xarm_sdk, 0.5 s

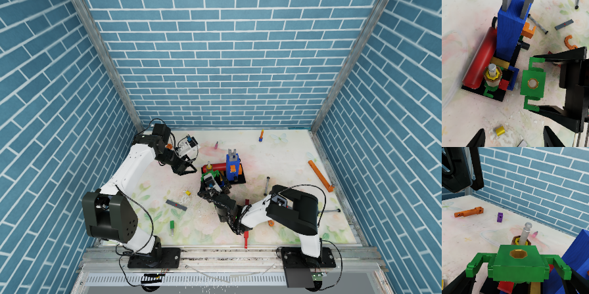R 286 81 151, 94 34 -8, 35 -90 25, 85. L 308 161 220, 14 -64 -75, -87 -44 21, 55. Camera -123 35 861, 64 0 -77, 0 -100 -1
right.set_servo_cartesian([286.0, 80.7, 151.2, 106.7, -74.7, 94.0])
right.set_gripper_position(770)
left.set_servo_cartesian([308.1, 161.3, 219.8, 164.1, -38.4, -53.2])
left.set_gripper_position(500)

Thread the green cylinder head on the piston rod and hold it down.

right.set_servo_cartesian([289.9, 90.9, 160.5, 100.7, -77.2, 101.1])
right.set_gripper_position(400)
left.set_servo_cartesian([303.0, 136.0, 216.2, 159.7, -39.5, -56.5])
left.set_gripper_position(509)
